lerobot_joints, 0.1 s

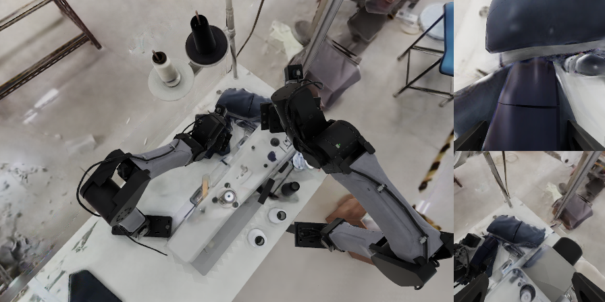R joints 41 84 93 -58 23 24, 327 -110 306, 70 10 -71, 14 -99 1, 89. L joints -38 104 52 -5 -11 -12, 346 82 23, 54 -18 -82, -38 -92 -5, 87. Camera 48 5 890, 25 4 -97, 5 -100 -2
{"right_j1.pos": 40.9, "right_j2.pos": 84.1, "right_j3.pos": 93.0, "right_j4.pos": -58.0, "right_j5.pos": 23.3, "right_j6.pos": 23.8, "right_grip.pos": 97, "left_j1.pos": -38.4, "left_j2.pos": 103.8, "left_j3.pos": 52.3, "left_j4.pos": -4.9, "left_j5.pos": -10.5, "left_j6.pos": -12.2, "left_grip.pos": 95}

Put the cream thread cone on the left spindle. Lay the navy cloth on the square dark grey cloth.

{"right_j1.pos": 40.9, "right_j2.pos": 84.1, "right_j3.pos": 93.0, "right_j4.pos": -58.0, "right_j5.pos": 23.3, "right_j6.pos": 23.8, "right_grip.pos": 98, "left_j1.pos": -41.0, "left_j2.pos": 104.7, "left_j3.pos": 54.4, "left_j4.pos": -9.6, "left_j5.pos": -12.4, "left_j6.pos": -20.1, "left_grip.pos": 95}
